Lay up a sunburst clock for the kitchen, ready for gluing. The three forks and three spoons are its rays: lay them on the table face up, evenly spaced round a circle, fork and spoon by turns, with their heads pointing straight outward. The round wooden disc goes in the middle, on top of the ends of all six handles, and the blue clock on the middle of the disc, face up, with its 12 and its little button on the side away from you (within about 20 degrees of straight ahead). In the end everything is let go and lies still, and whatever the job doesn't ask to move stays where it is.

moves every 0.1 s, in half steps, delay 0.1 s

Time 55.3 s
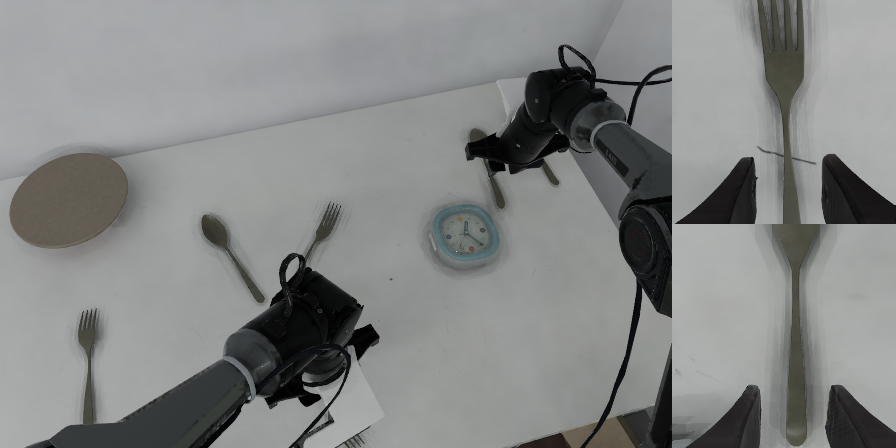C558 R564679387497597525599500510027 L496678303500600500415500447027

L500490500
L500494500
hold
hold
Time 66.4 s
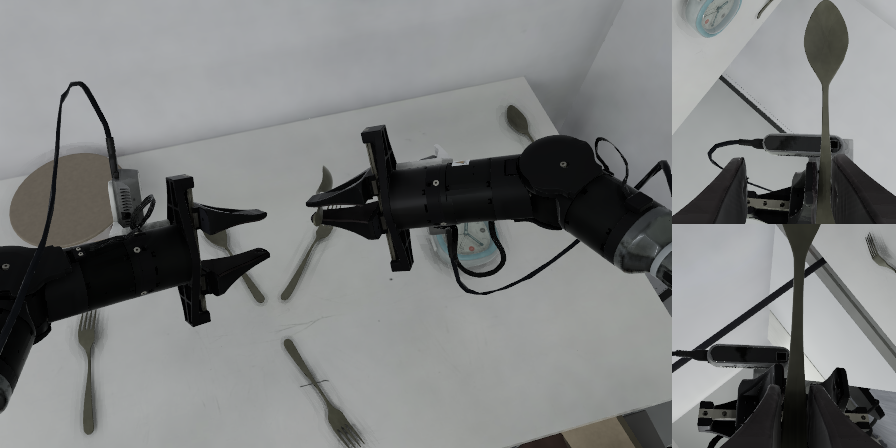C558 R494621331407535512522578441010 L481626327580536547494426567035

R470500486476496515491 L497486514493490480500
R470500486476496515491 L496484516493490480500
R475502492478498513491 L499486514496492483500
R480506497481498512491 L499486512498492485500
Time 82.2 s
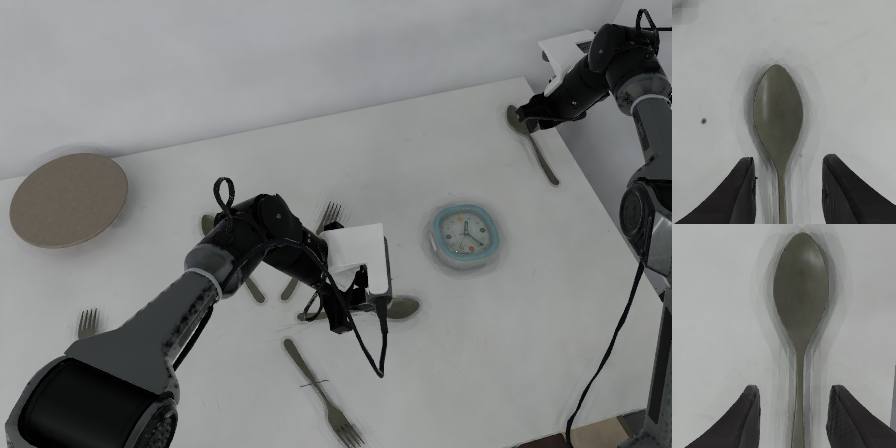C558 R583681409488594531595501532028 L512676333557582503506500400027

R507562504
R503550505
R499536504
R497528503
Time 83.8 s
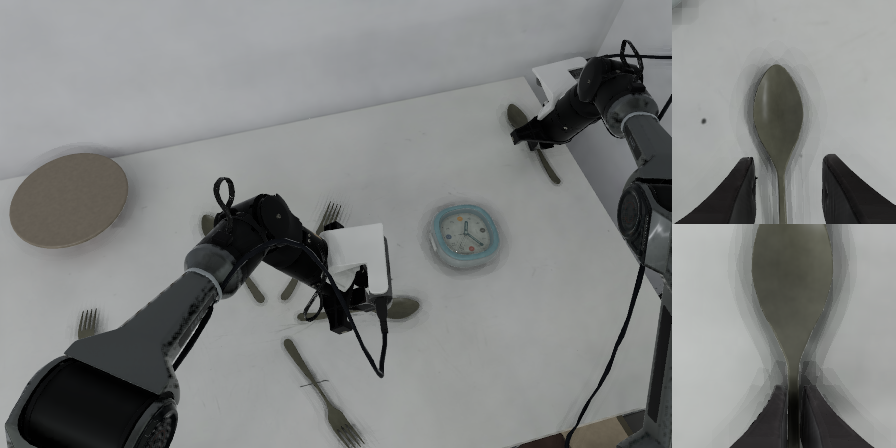C558 R585692410489594532595500531005 L512676333557582503506500400027

R497408495
R499416498
R500436500
R502462500
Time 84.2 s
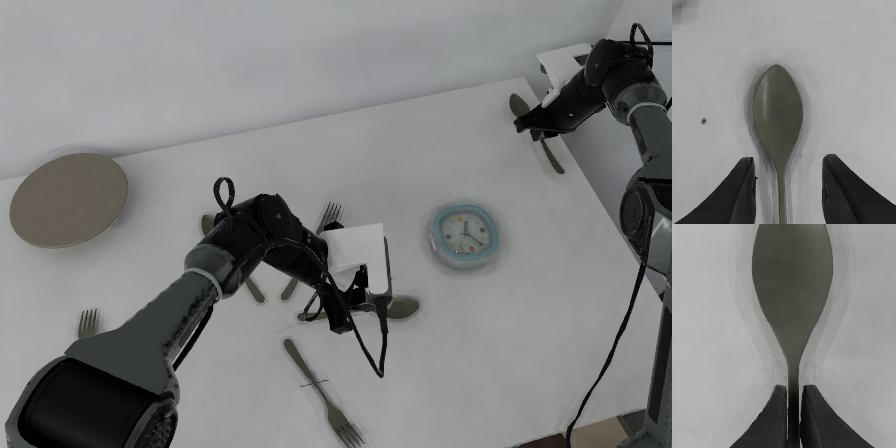C558 R584683410488594531595502531005 L512676333557582503506500400027

R502476499
R502476499
R502476500
R502478500
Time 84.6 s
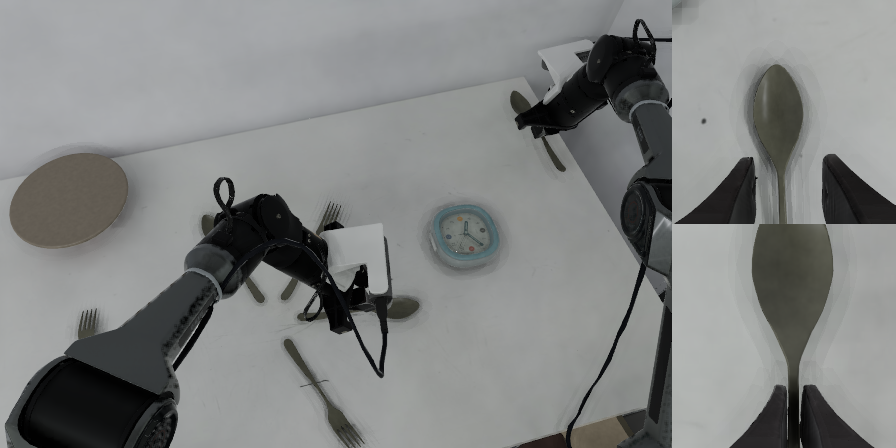C558 R584683409488594531595502531005 L512676333557582503506500400027

R502482500
R502490500
hold
hold
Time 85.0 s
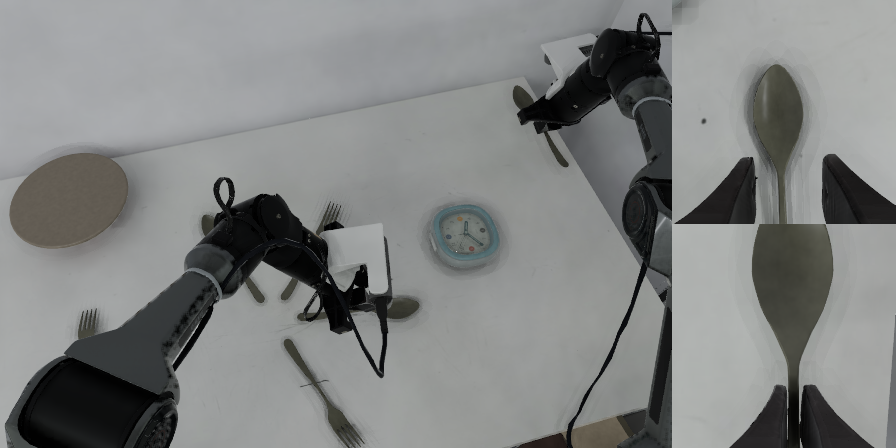C558 R584680410489594532595501531005 L512676333557582503506500400027

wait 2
R478498482496490499496 L472490503499490504500
R458494463494482499496 L443480506497482505500
R441492448490472498496 L419472509496474507500
R448498458492476498496 L434478510497478505500
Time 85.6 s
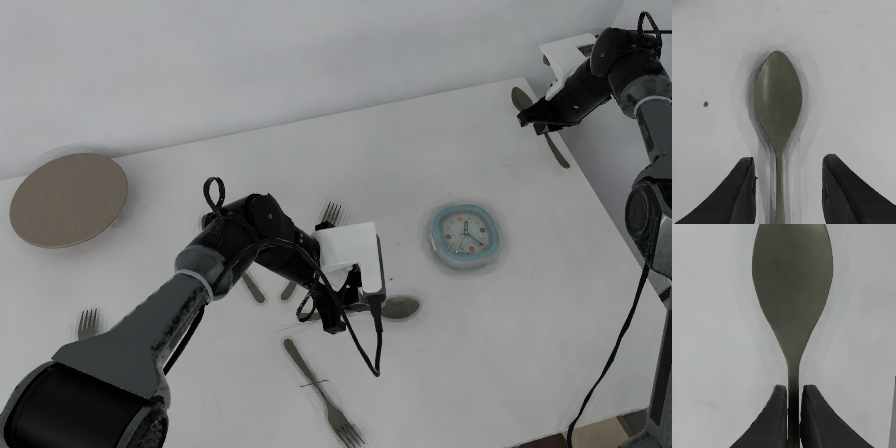C558 R581678406488595529593501536005 L505673333556583506512499401027

R445502456492474498496 L432482508495476505500
R441504448492474500496 L426484506494474507500
R436504441490470500496 L414482506492470508500
R449504456494476501496 L433488506494476507500
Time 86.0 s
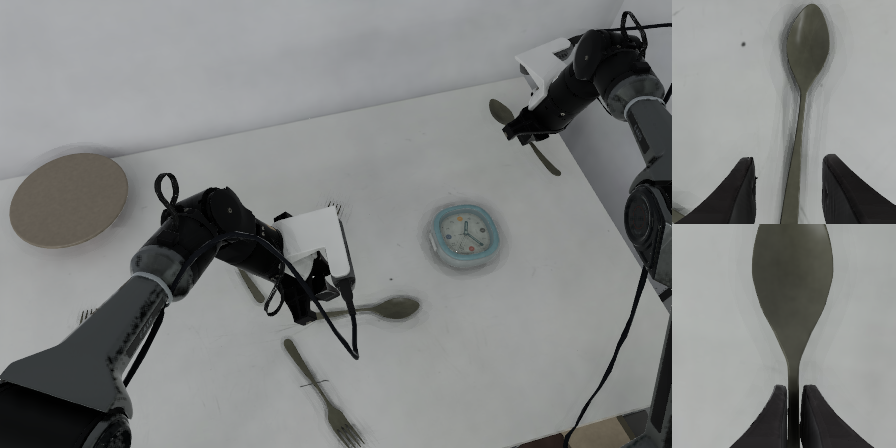C558 R572676398486596524586500551005 L493669335551585514528499404027

R445506456494476501496 L431490504494476507500
R441508448491474502496 L423492502492474506500
R432510440491470502496 L410490505492468506500
R449512456493476502496 L435496505493476504500
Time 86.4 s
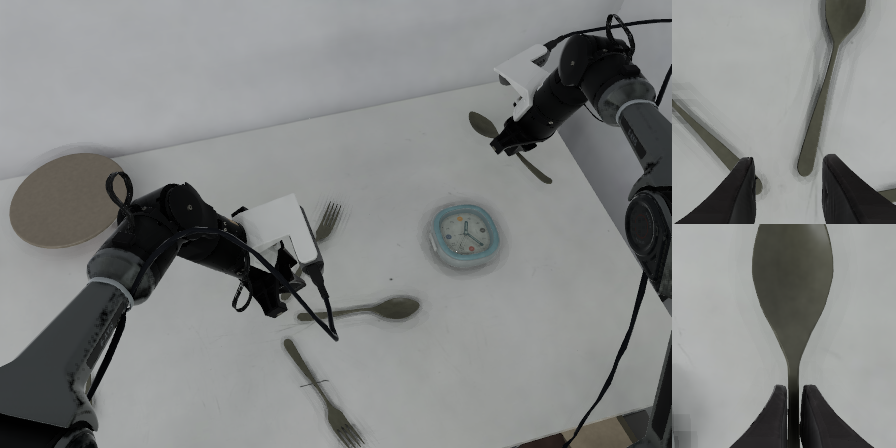C558 R564674390483596520578500562005 L481666336547586519541498409027

R449514456493476502496 L435498503492476506500
R444514451491472502496 L427498503492474506500
R438516441492470500496 L415496504492470506500
R431516438492466500496 L406496506492466506500
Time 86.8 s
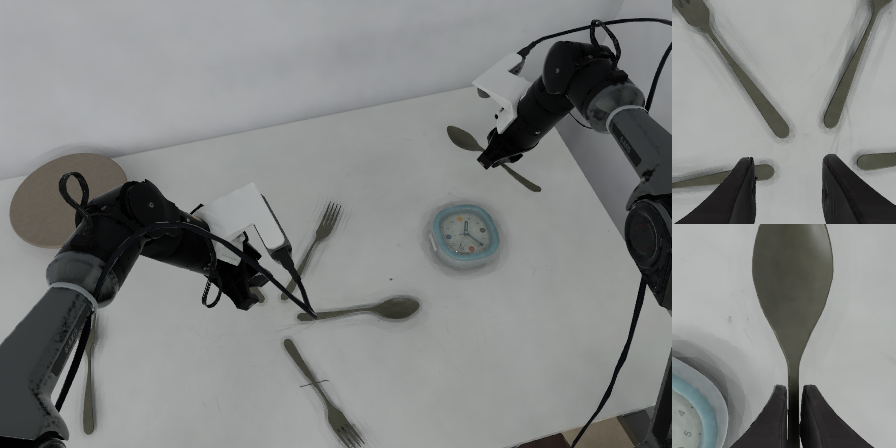C558 R558673385482597517570500571005 L472664337542588523552497414027

R430518435491466502496 L404498505492464508500
R433518438491466502496 L408500504492466508500
R433520438491466502496 L408502506492466506500
R435520439491466502496 L406502506492464506500
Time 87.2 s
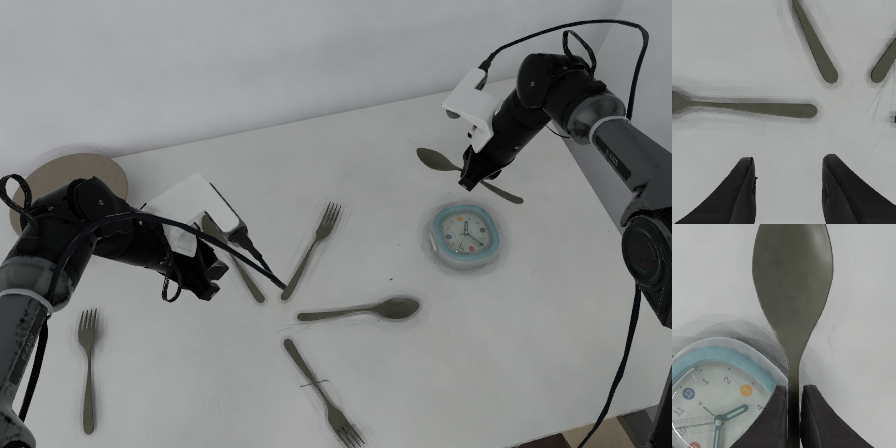C558 R546671375479597512553501585005 L456661338534590528568497427027

R437522439491468502496 L406502506492466506500
R437522437491466502496 L406502506492466506500
R437524437491466502496 L403502507494464507500
R441524440491466502496 L407500510496466507500
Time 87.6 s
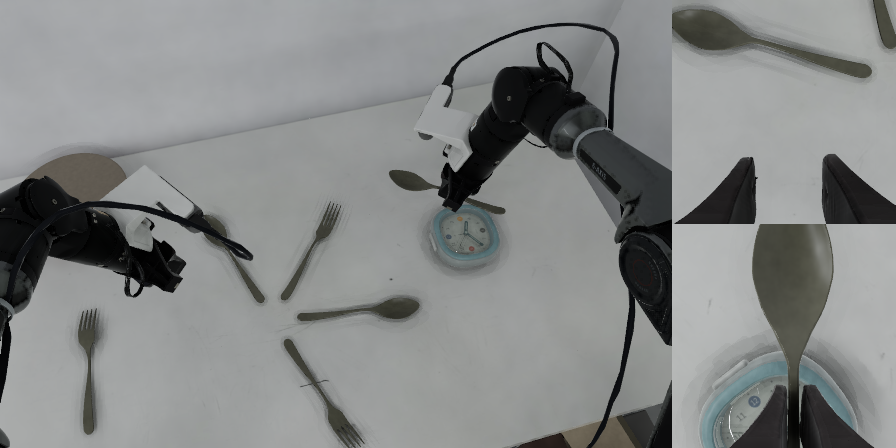C558 R538671368477597509539501592005 L444661338528591530579496439027

R441526438491466502496 L404502511496466509500
R441526438491466502496 L400504512496464509500
R441526438492468500496 L403506511494464507500
R441526438492468500496 L401514510492464506500
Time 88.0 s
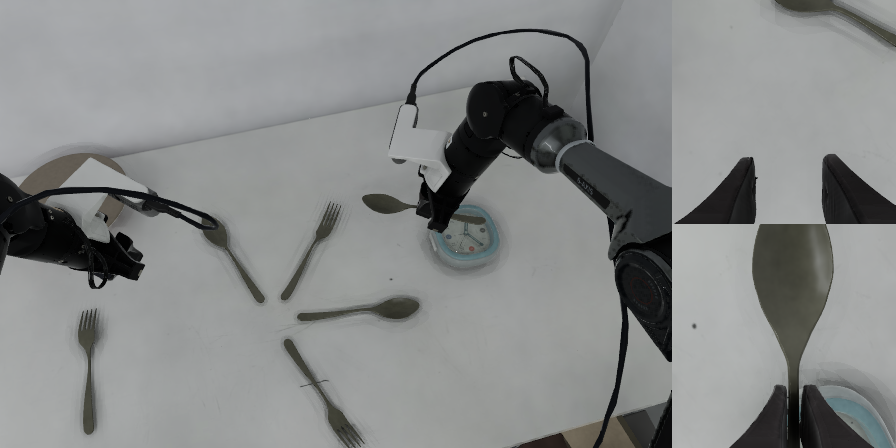C558 R529670360475597505521500598005 L430660339519592534589498455027

R444528437491468502496 L399518510492466506500
R446528437491468502496 L397520509492466508500
R440528434491464502496 L426518506494476507500
R433528428491460502496 L456514504497486505500
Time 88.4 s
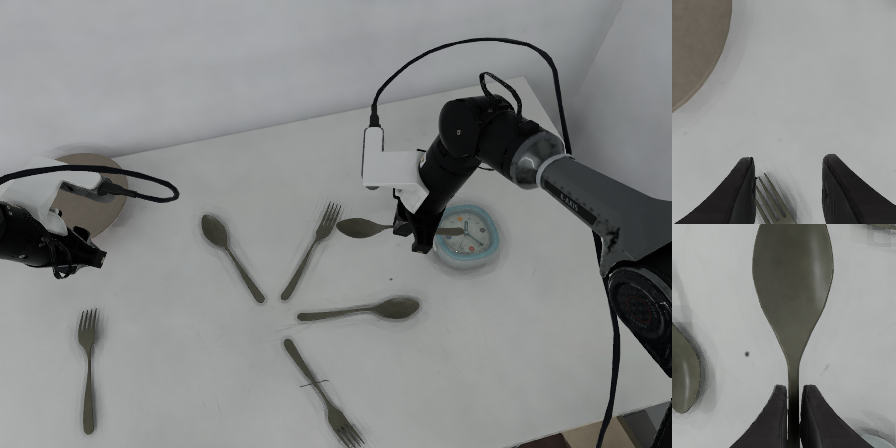C558 R520670353474597502503499600005 L417661340512594533596498471027

R447528439490468500496 L476510504497494505500
R446530435490466500496 L482510506497496505500
R443530430492464500496 L483510504
R453530439490470500496 L483510504
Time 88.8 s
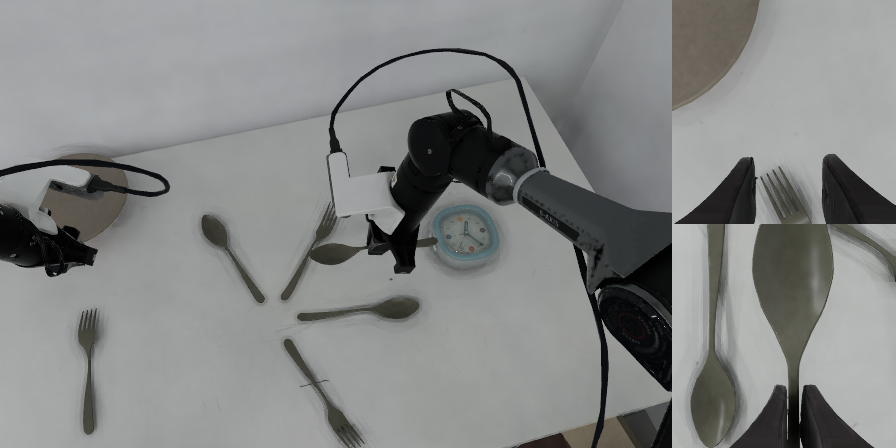C558 R510670344473596498481497598005 L415662340511594532596498473027

R450530436490468500496 L487508503
R443532430491464502496 L491504504
R453532441490470500496 L493500502
R447532438492468500496 L496498501
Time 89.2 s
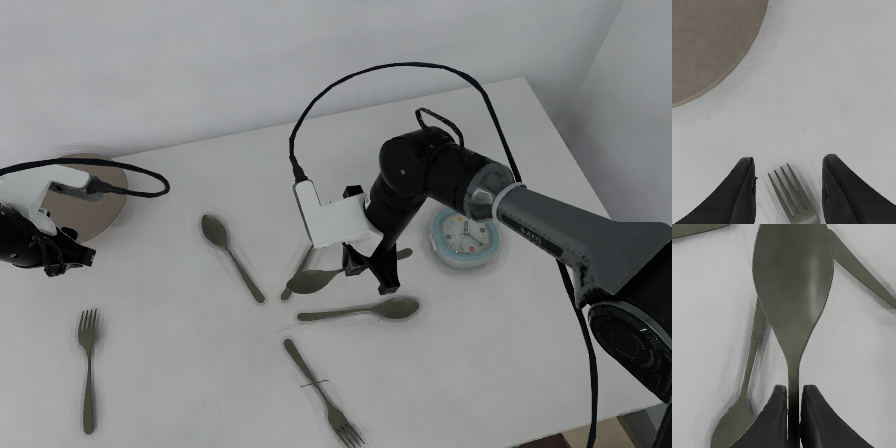C558 R503670337472596495466495594005 L414663341509594532596499474027

R441534432492464500496
R450536442490470500496
R447538439490468500496
R443538432492464500496
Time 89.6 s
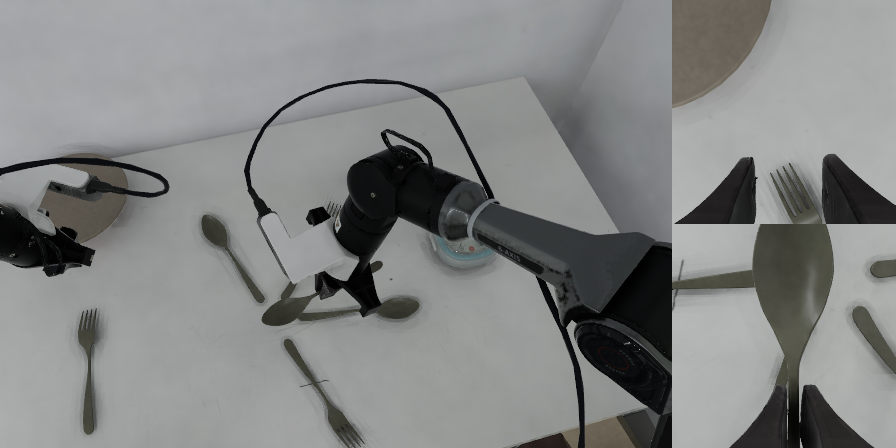C558 R494670329471595492450492586005 L414663341509594532596499474027

R453538441490468500496
R450540436492468500496
R443540430492464500496
R451538439492470500496
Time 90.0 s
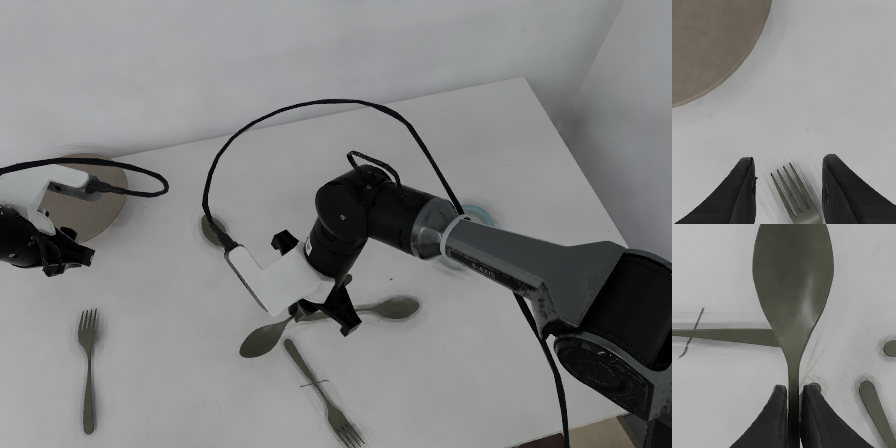C558 R486671322471595488435489575005 L414663341509594532596499474027

R448538436492468500496
R443540430491466502496
R451538439492470500496
R450540434492468500496
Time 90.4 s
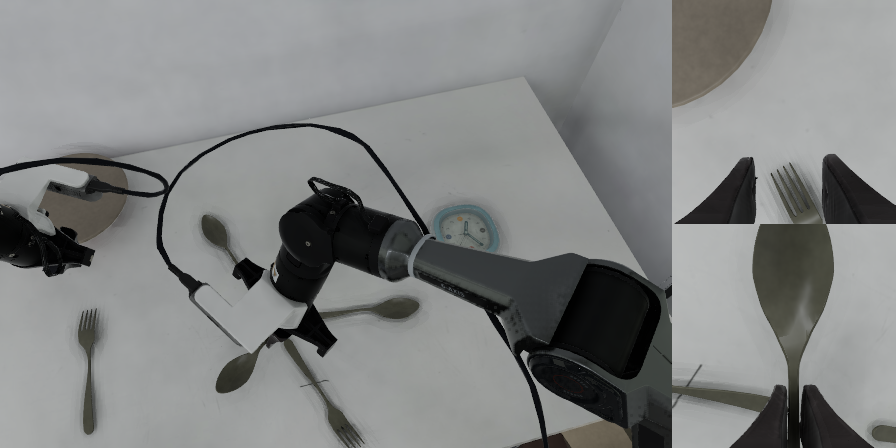C558 R477673314470594484423485562005 L414663341509594532596499474027

R446542429493466502496
R453542433494470501496
R460558438492474500496
R460572445492476500496
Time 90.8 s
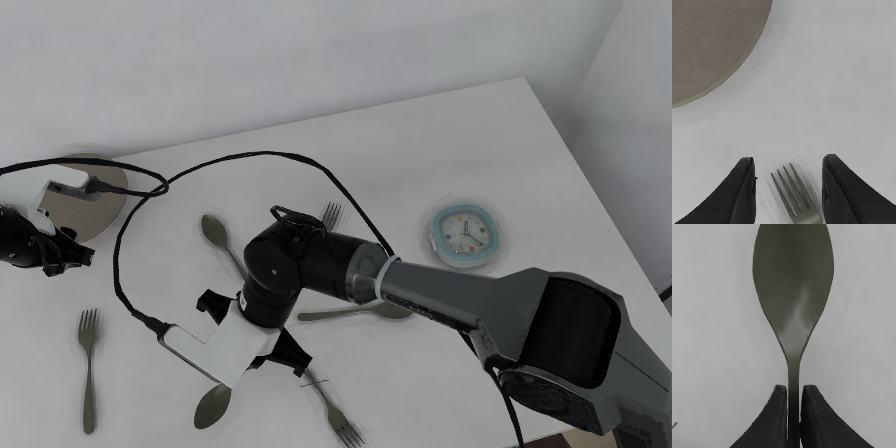C558 R469676306470593481414482548005 L414663341509594532597500474027

R473580460492484500496
R486578472492492498496
R497564481490498498496
R503558480489500495496
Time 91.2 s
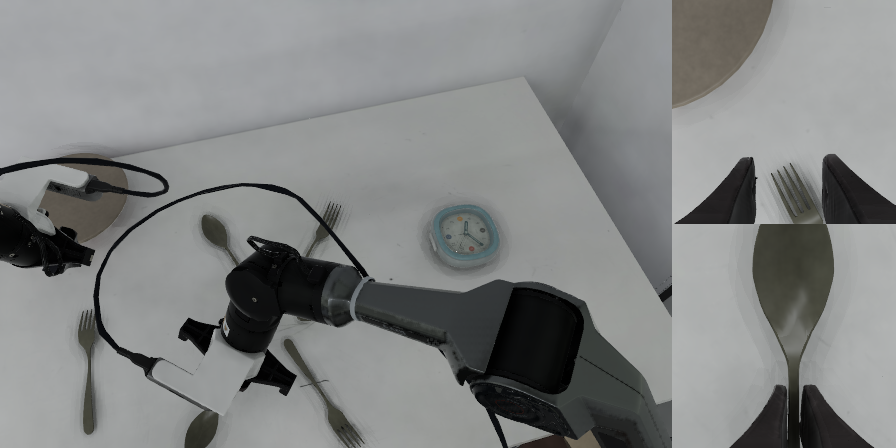C558 R465683303469593480412479542005 L414663341509594532597500474027

R505554479489500493496
R507552479489500493496
R507546479489500493496
R509540480489500493496
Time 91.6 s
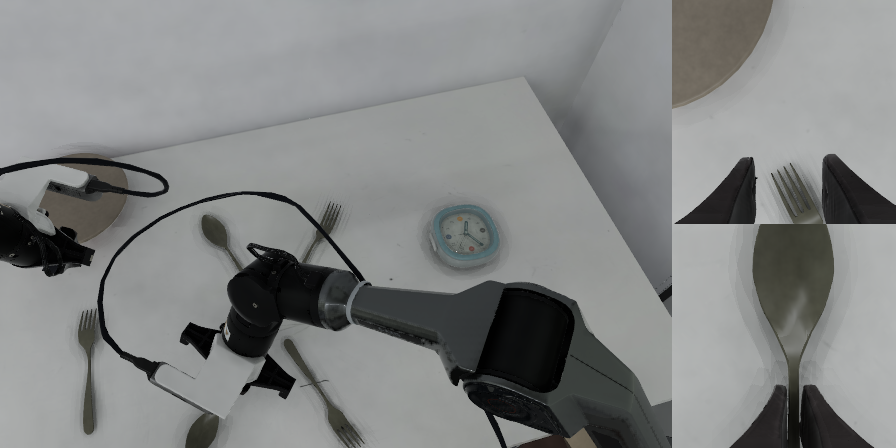C558 R464687303468593480412479542005 L414663341509594532597500474027

R509536480489500493523
R510534478489500493523
R510532478489500493515
R510534478490500491500
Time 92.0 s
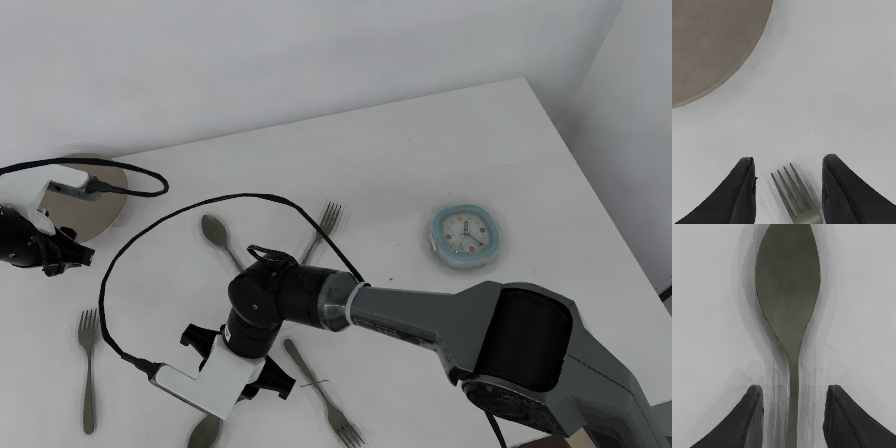C558 R464687303468593479412479542026 L414663341509594532597500474027

R509528482491498494500
R507518487495498495500
R504508493
R501480496
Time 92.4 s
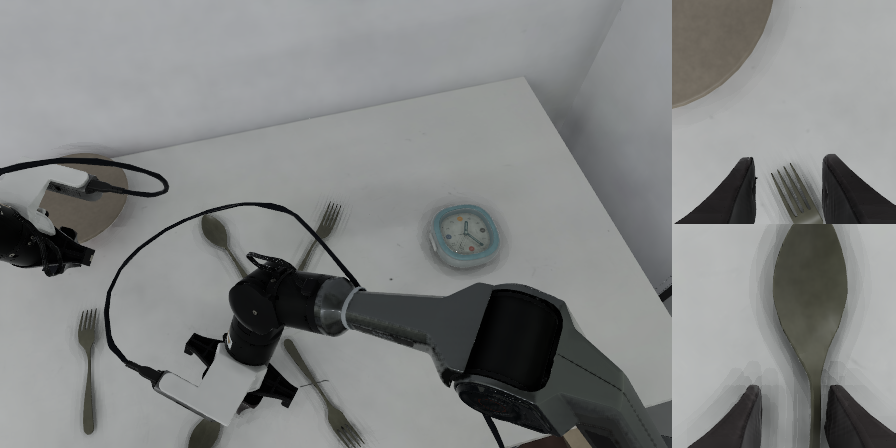C558 R465691301470593477411483543026 L414663341509594532597500474027

R500460498
R500460500
R500450502
R501446504
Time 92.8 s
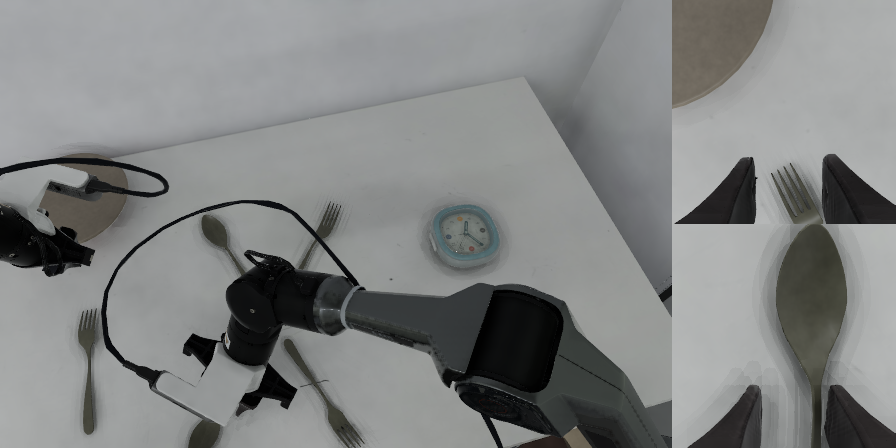C558 R465687300471593475411484543026 L414663341509594532597500474027

R501446504
R501450504
R501454504
R501460506
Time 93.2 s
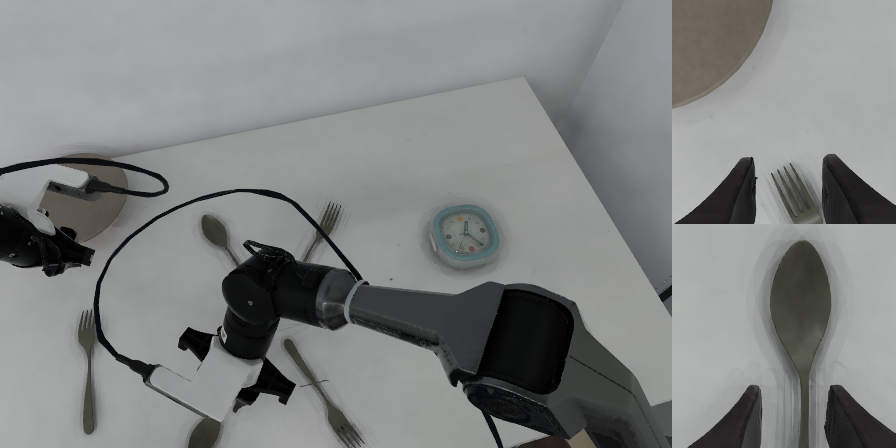C558 R465683300471593475411484543026 L414663341509594532597500474027

R501462506
R501462506
R501462506
R501466506
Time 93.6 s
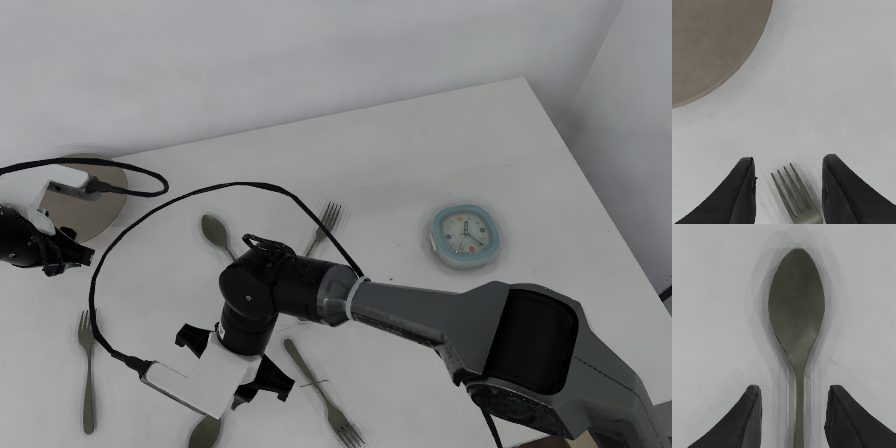C558 R465680300472593475411484543026 L414663341509594532597500474027

R501472506
R501476506
R501478506
R501478506
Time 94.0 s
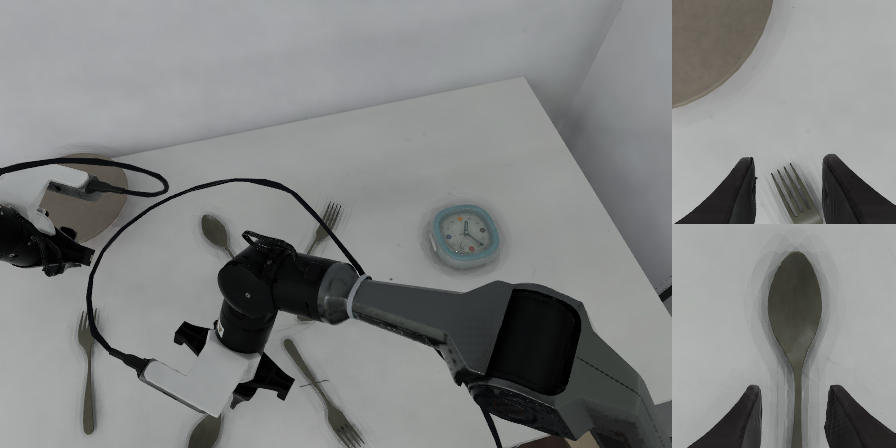C558 R465678300472593475411484543026 L414663341509594532597500474027

R501482506
R501490504
R500496502
hold
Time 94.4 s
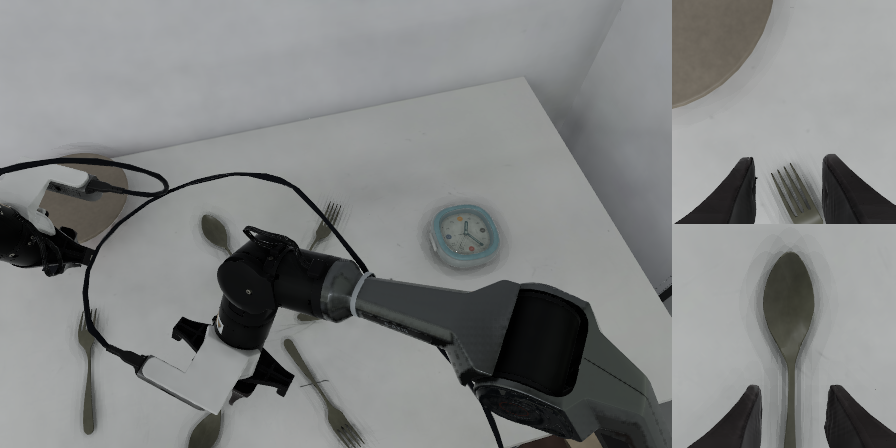C558 R465676301471593476411483542026 L414663341509594532597500474027

hold
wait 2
L505506472500488500500
L510512443498478500500
L510516434496474499500
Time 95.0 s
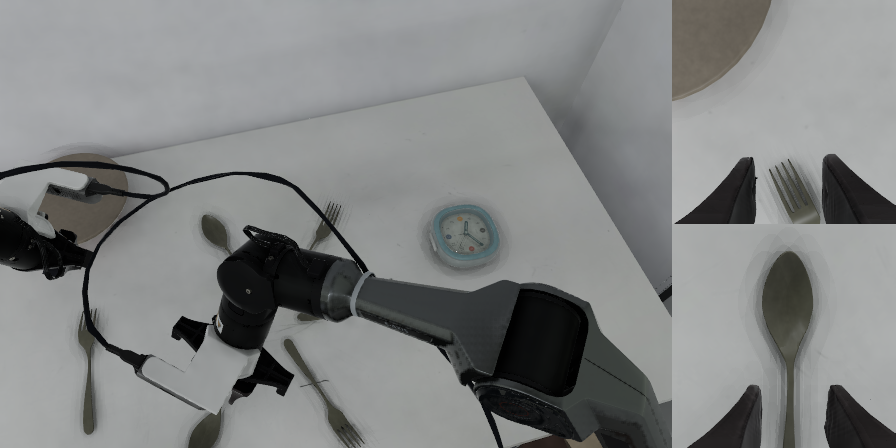C558 R465676301471593476411483542026 L414663335507594532598500481027

L511524431496472499500
L513532429496472499500
L514536427494472499500
L513542429494472499500
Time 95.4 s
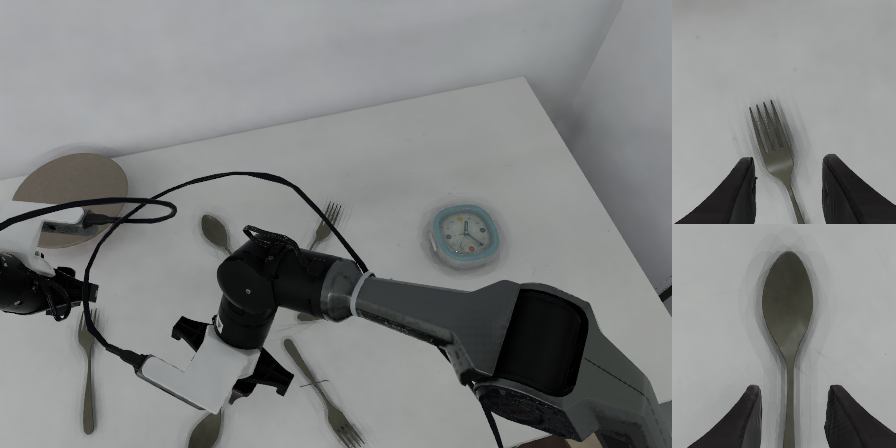C558 R465676301471593476411483542026 L416666322501595531600499498027

L513548429492472500500
L512550433492476500500
L510540453494484501500
L507538463494488501500
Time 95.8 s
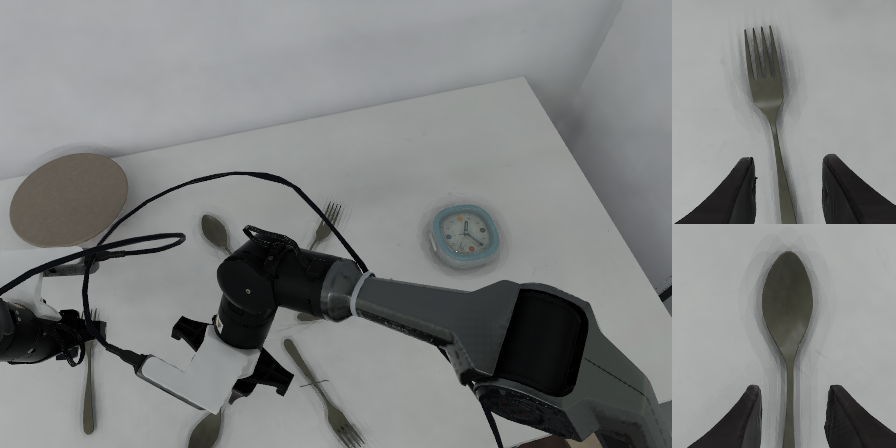C558 R465676301471593476411483542026 L418670313498596530599499511027

L506538467494490501500
L506538467492490500500
L505536470492492500500
L506534477492494500500
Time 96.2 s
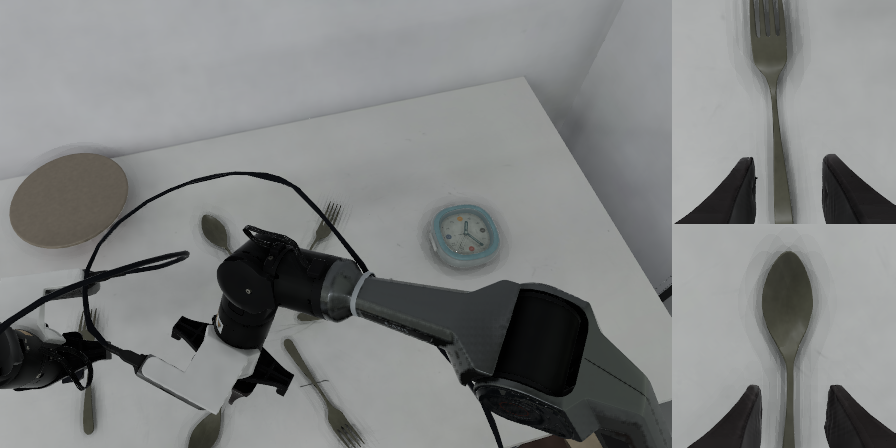C558 R465676301471593476411483542026 L418673308496596529598499517027

L505532481492496500500
L504530483492498500500
L502528482492498500500
L502528482492498500500
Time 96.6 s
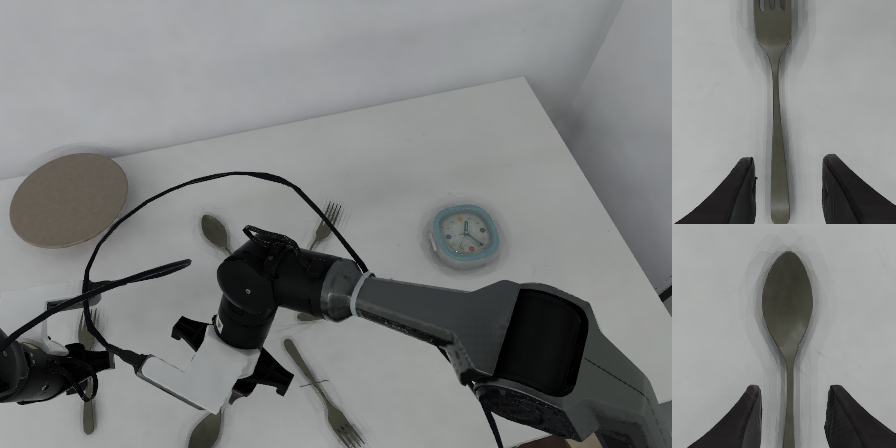C558 R465676301471593476411483542026 L419676305495596528598499521027

L502528482492498500500
L503526486492500500500
L502522490494502501500
L502520492494502501500
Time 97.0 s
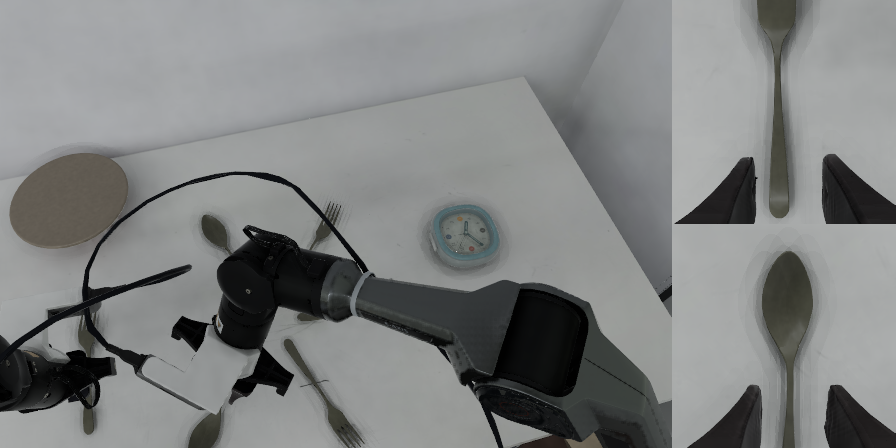C558 R465676301471593476411483542026 L419676304495596527597499523027

L501518494494502501500
L501520494492502500500
L501520494492502500500
L501518494494502501500
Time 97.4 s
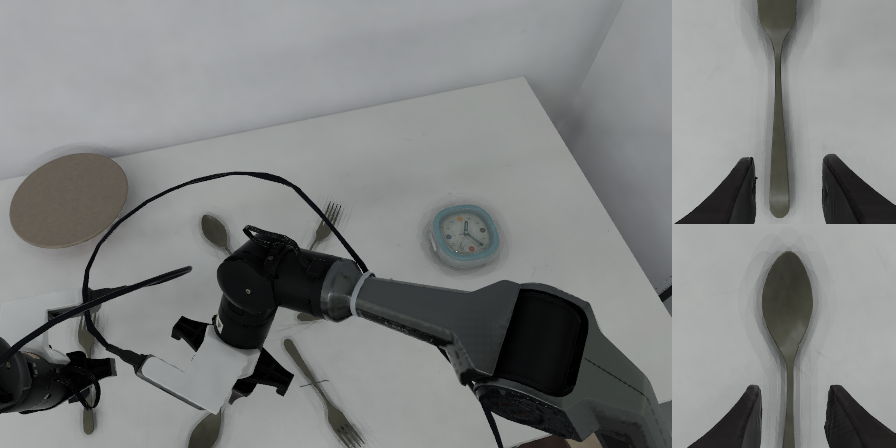C558 R465676301471593476411483542026 L419677303495596527597499522027

L501514496
L501508496
L500504498
hold
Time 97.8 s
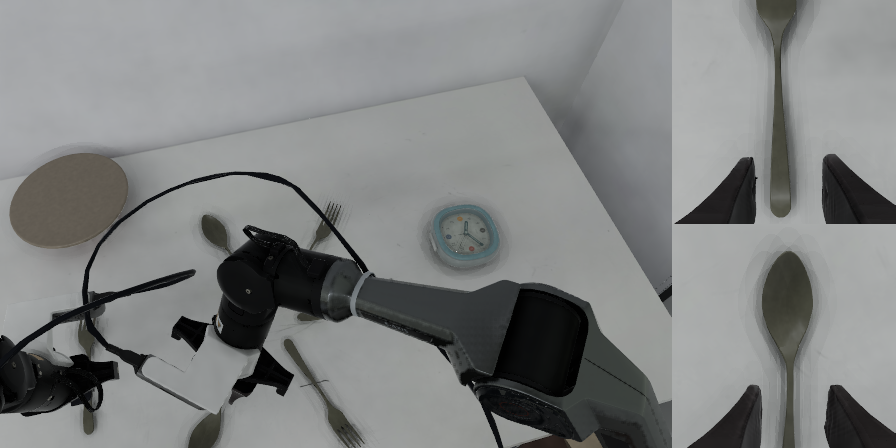C558 R465676301471593476411483542026 L419679303495597525598500522027

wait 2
L498524500
L496546499498502500500
L495554497
L494552499
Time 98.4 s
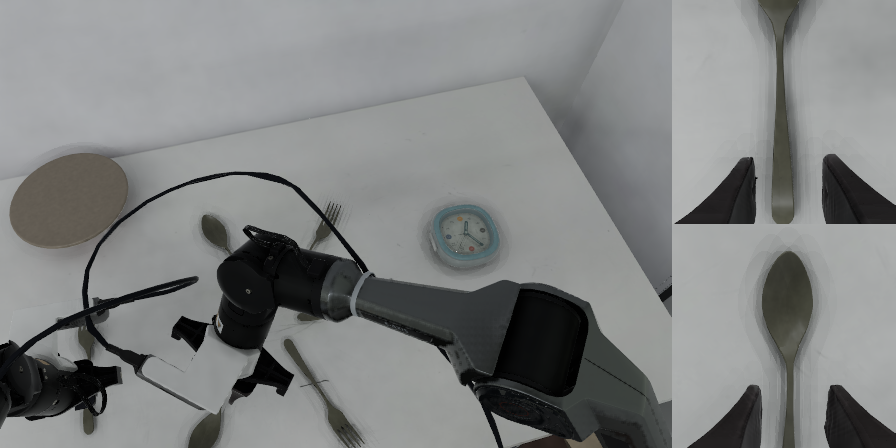C558 R465676301471593476411483542026 L419686302495597523598500520027

L496538501
L496528501
L496522501
L498522501
